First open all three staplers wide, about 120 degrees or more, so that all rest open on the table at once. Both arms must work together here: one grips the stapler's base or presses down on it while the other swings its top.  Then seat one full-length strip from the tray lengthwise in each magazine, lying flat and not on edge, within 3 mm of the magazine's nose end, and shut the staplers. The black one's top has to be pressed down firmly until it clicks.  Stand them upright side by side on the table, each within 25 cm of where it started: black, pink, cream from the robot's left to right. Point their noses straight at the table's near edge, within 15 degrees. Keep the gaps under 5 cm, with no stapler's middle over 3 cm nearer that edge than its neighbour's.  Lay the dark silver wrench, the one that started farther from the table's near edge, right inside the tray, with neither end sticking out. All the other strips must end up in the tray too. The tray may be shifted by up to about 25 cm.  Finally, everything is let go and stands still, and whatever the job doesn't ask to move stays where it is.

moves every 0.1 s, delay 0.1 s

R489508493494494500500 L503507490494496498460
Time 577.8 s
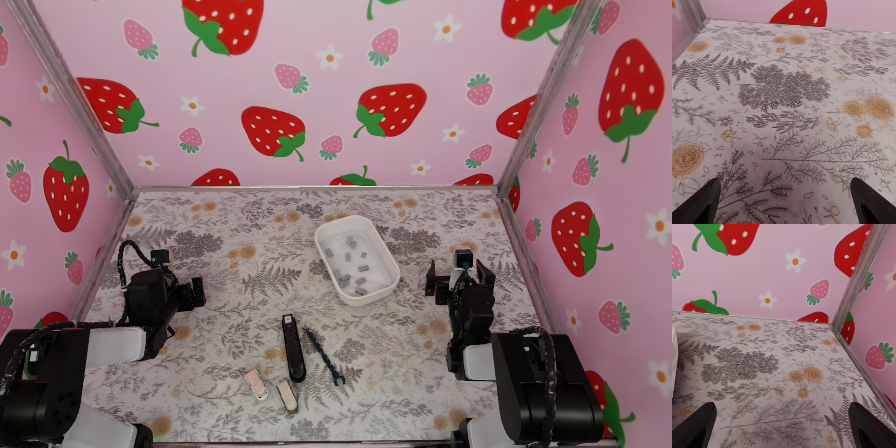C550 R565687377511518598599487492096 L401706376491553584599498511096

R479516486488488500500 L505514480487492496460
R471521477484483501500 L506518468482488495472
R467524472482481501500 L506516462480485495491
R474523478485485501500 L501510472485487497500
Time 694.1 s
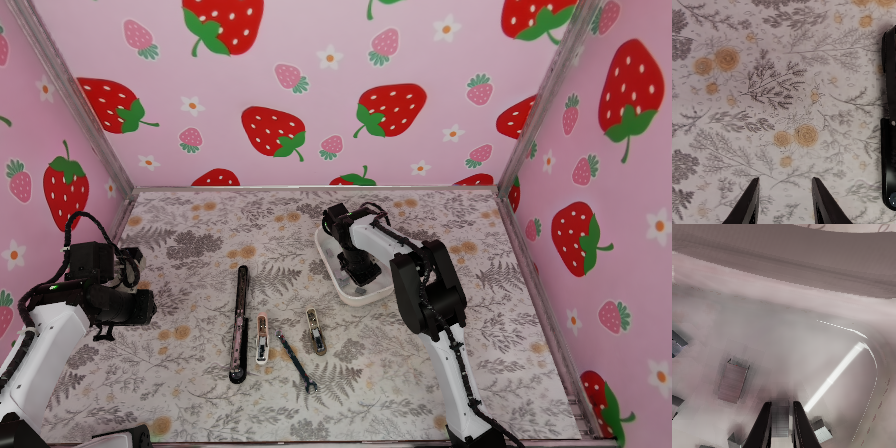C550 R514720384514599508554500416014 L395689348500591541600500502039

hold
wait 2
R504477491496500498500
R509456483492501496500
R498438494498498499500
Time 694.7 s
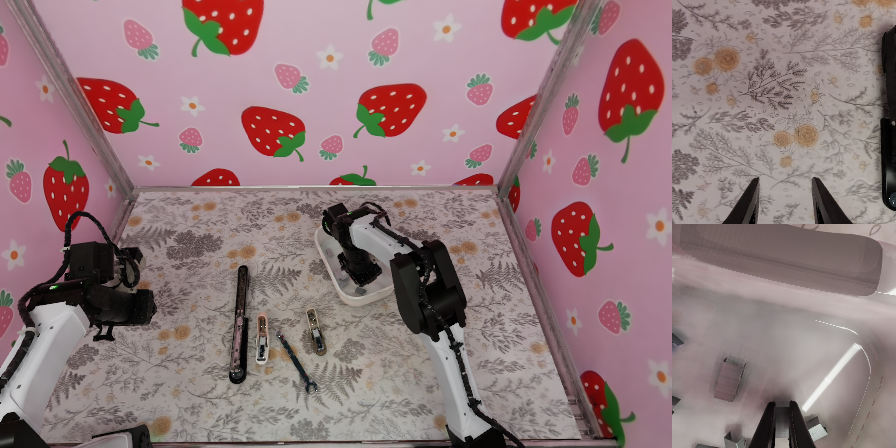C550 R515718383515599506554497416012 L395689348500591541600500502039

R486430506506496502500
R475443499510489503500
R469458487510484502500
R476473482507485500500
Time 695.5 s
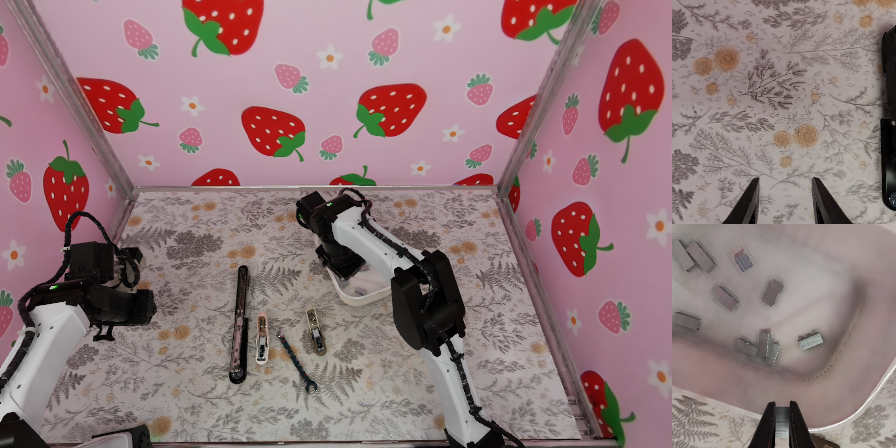C550 R501701376512598515571502429012 L395689348500591541600500502039

R466481480512482502500
R469481482511483503500
R467481483511482503500
R467482483511482503500
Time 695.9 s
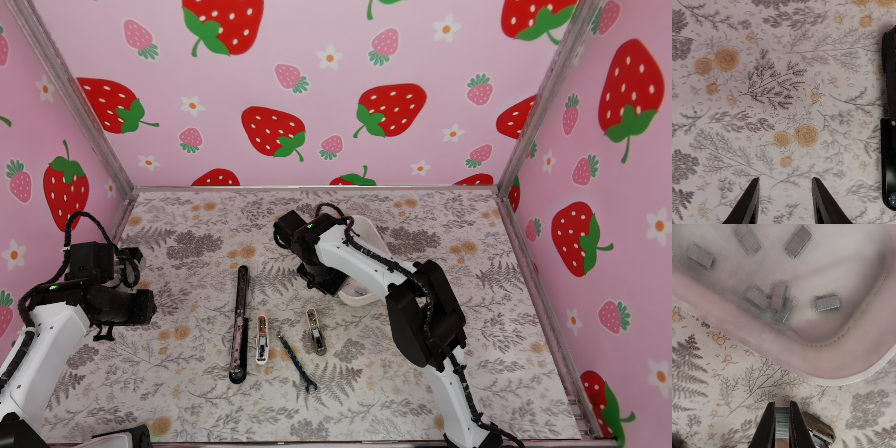C550 R491700368509597521581505442012 L395689348500591541600500502039

R471483484511484503500
R469482482511483503500
R467482482511482503500
R469481484511483504500
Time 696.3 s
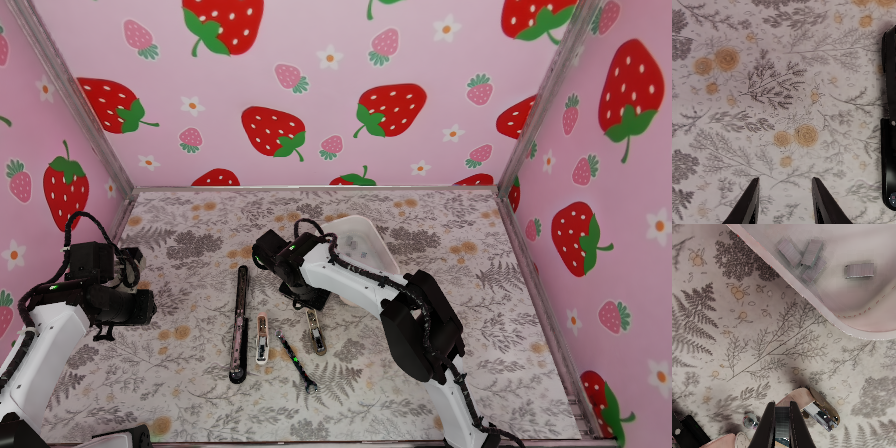C550 R482701360505596526590507457012 L395689348500591541600500502039

R468482483511482504500
R467481481511482504500
R468480484511483504500
R465480484511483506500
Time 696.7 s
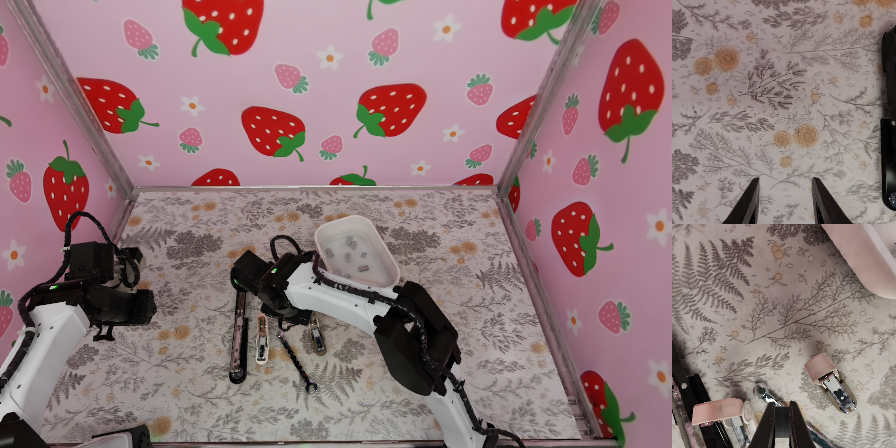C550 R472701352500595532596509475012 L395689348500591541600500502039

R463480484511483507500
R463480486511483507500
R463487484511484508500
R465495484510485508500
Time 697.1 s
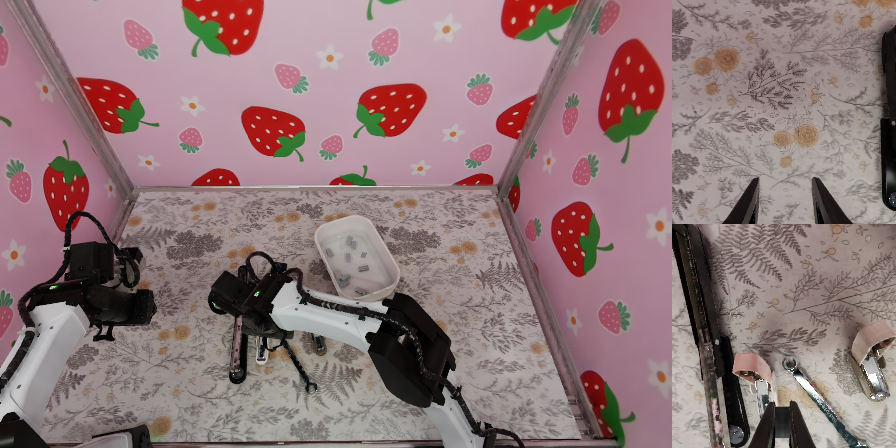C550 R460700345490592537599513494012 L395689348500591541600500502039

R473498489509489507500
R483503495507493505500
R490506501505497504500
R496511502504498502500
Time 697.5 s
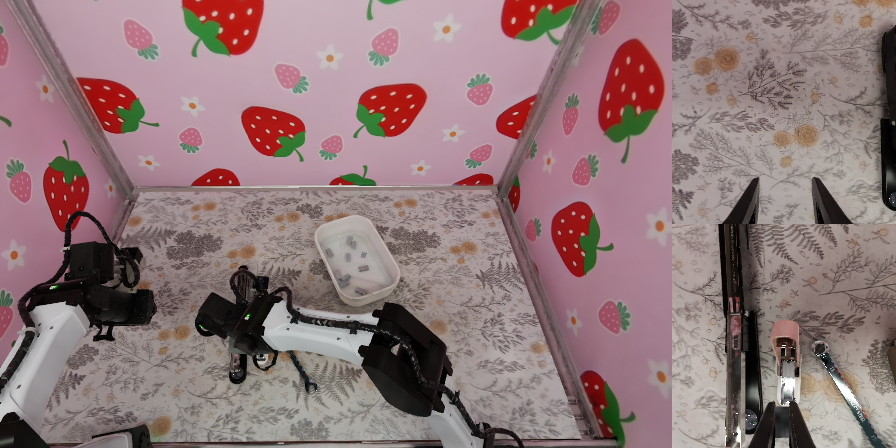C550 R455703340485591539599515504012 L395689348500591541600500502039

R497513502503499501500
R497513502503499501500
R496512502503499501500
R497509501503498501500
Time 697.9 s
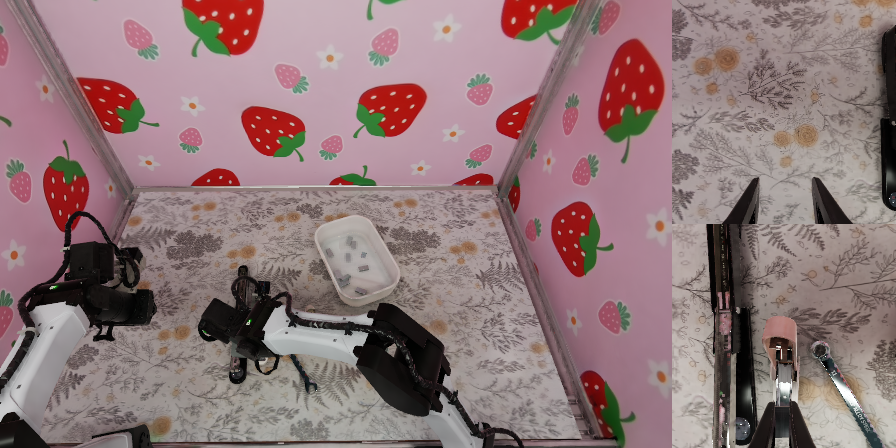C550 R456708340486591539599514504012 L395689348500591541600500502039

R496507501503498502500
R496507500503498502500
R496506500503498501500
R496505500503499501500
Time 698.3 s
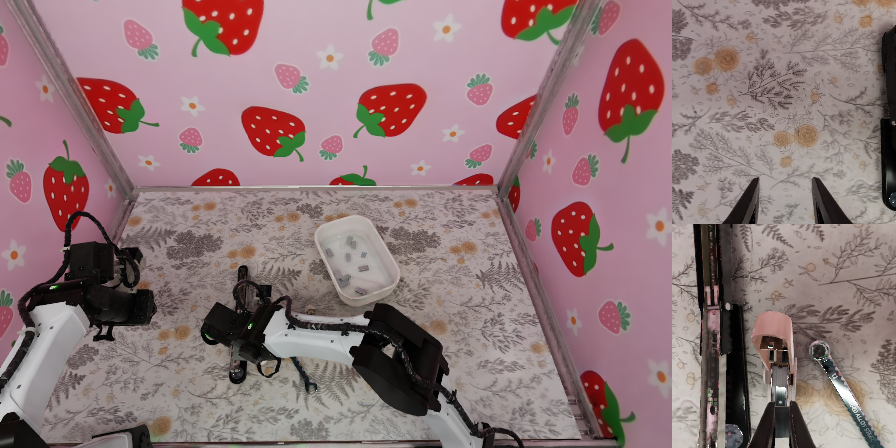C550 R456710339486591538599513504012 L395689348500591541600500502039

R496504501503499501500
R497502502503499501500
R497501502503499502500
R497500502503499502500
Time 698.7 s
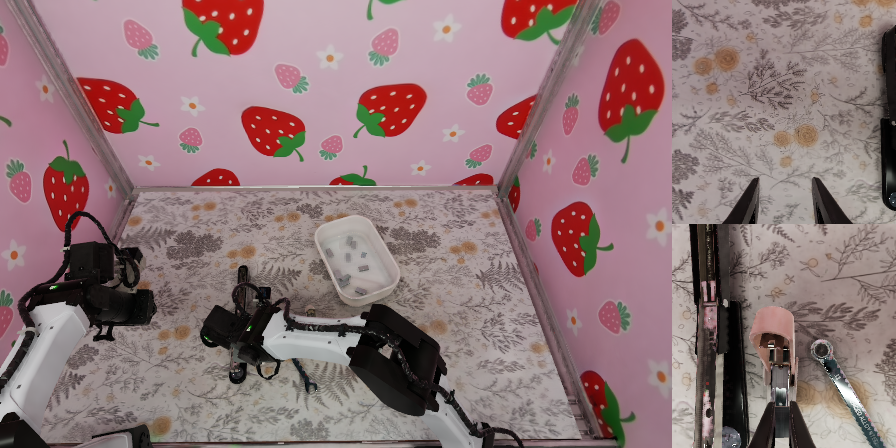C550 R456712339487591539599513504012 L395689348500591541600500502039

R497500502503499502500
R497499502503499502500
R497498501
R497497501
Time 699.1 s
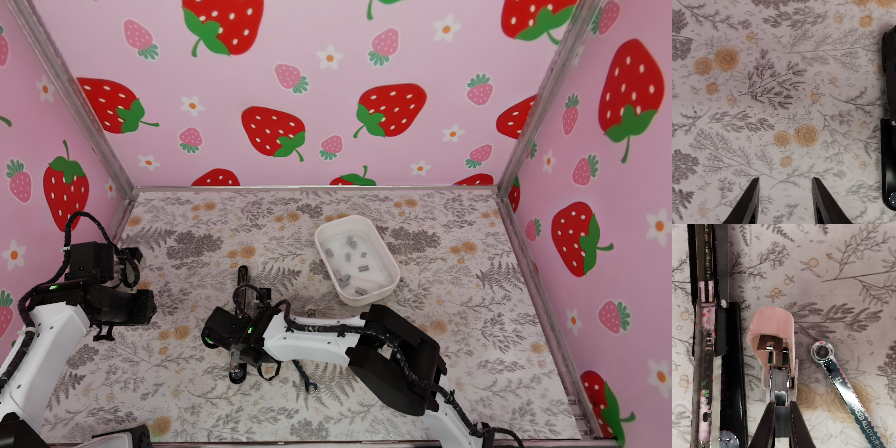C550 R456713339486591540599513505012 L395689348500591541600500502039

R498496501
R499496501
R500497500
R500497500
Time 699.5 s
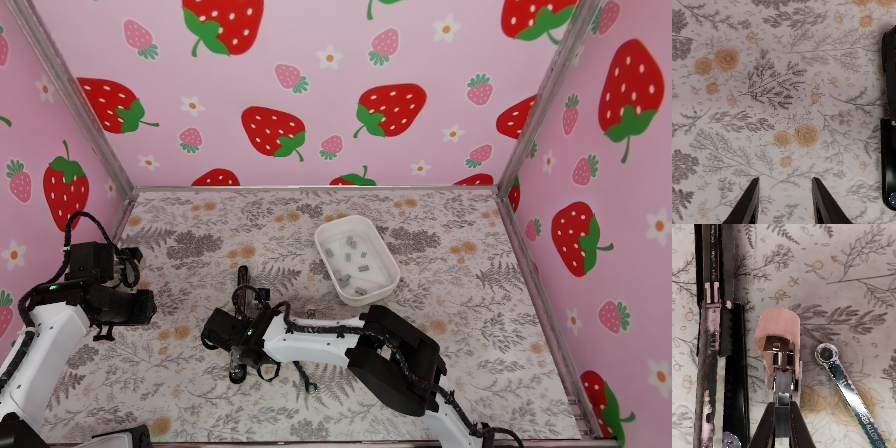C550 R455713340485590541599514505012 L395689348500591541600500502039

R500497500
R500497500
R500497500
R500497500
R500497500
R500497500
R500497500
R500498500
R500497500
R500497500
R500498500
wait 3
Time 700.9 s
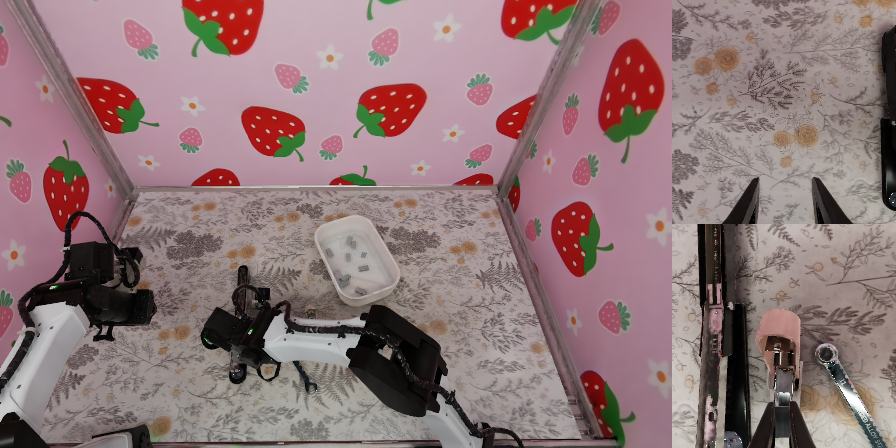C550 R455712340485590541599514506012 L395689348500591541600500502039

hold
R498502500
R496504500
R495504500
R496506500
R497509500
R497509500
R497509500
R497509500
R497509500
R498509499
R499509499
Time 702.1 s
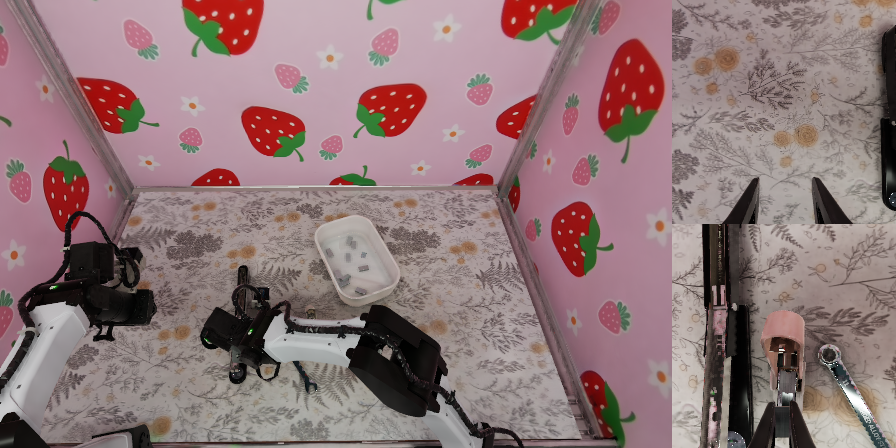C550 R454712340484590541599515506012 L395689348500591541600500502039

R500510499
R501508500
R501505500
hold
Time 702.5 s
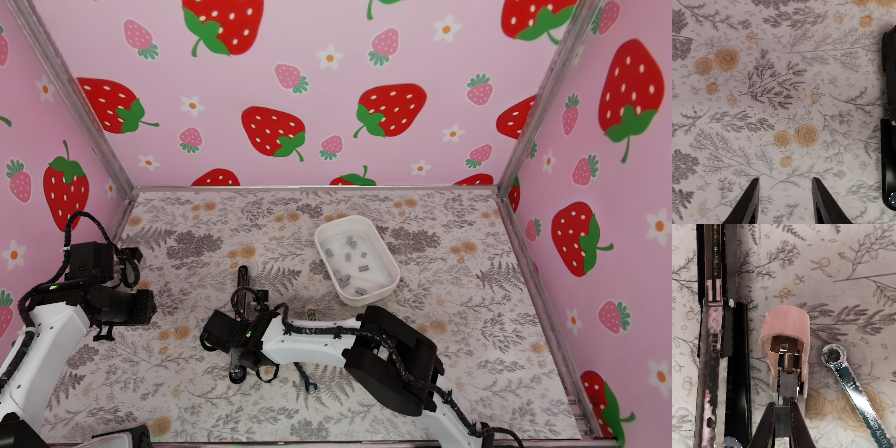C550 R454714339485590541599514506012 L395689348500591541600500502039

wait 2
R502499500
R502499500
R504500500
R505500499
R504499499
